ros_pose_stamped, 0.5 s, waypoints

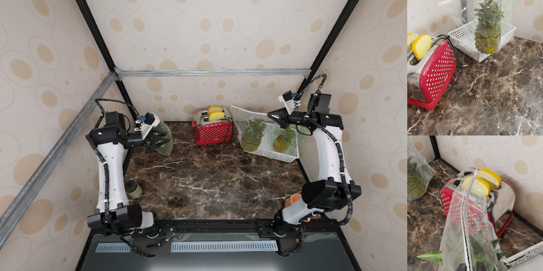R 407 -258 396, 60 68 -41, 74 -67 -4, 9. L 275 219 395, 40 -84 -38, -90 -43 0, 35. Camera -126 65 886, 64 -1 -77, -1 -100 0
right_pose: {position: {x: 0.4067, y: -0.2582, z: 0.3956}, orientation: {x: -0.772, y: -0.329, z: -0.491, w: 0.233}}
right_gripper: {position: 0.0085}
left_pose: {position: {x: 0.2749, y: 0.2189, z: 0.3954}, orientation: {x: 0.702, y: -0.443, z: 0.471, w: 0.298}}
left_gripper: {position: 0.0348}

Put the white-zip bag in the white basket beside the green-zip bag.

right_pose: {position: {x: 0.4556, y: -0.3118, z: 0.4066}, orientation: {x: -0.792, y: -0.245, z: -0.535, w: 0.166}}
right_gripper: {position: 0.0000}
left_pose: {position: {x: 0.2747, y: 0.2186, z: 0.3956}, orientation: {x: 0.702, y: -0.443, z: 0.471, w: 0.299}}
left_gripper: {position: 0.0352}
